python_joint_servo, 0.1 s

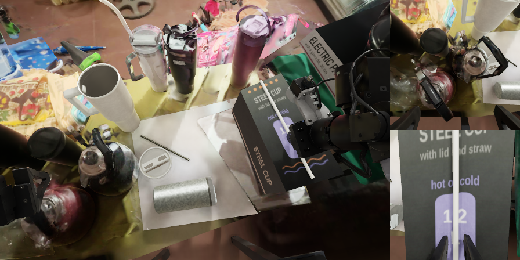R joints -10 83 84 -72 -6 -18, 311 -265 224, 32 6 -95, 16 -99 -1, 21. L joints 13 77 99 -84 6 11, 279 279 323, 48 2 -88, 1 -100 -1, 92. Camera 179 -19 680, 38 -4 -92, -16 -99 -2
right.servo_j([-0.181, 1.452, 1.464, -1.254, -0.104, -0.317])
right.gripper.move(0.021)
left.servo_j([0.222, 1.343, 1.736, -1.460, 0.101, 0.187])
left.gripper.move(0.092)

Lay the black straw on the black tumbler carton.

right.servo_j([-0.177, 1.477, 1.563, -1.337, -0.108, -0.354])
